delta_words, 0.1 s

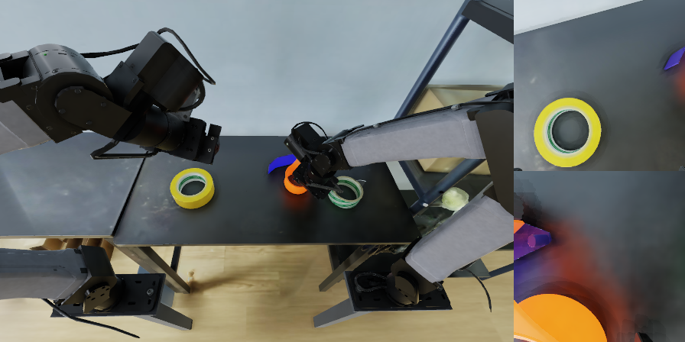R 166 533 378, 10 91 40, 74 20 -64, 40. L -120 318 326, 16 78 60, 96 1 -27, 92. Camera 551, 1 78 62, 100 -2 0

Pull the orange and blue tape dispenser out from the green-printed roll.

R right 1 up 23 tipright 1 open 1 L right 24 down 7 away 3 tipaway 4 ccw 1 tipright 1
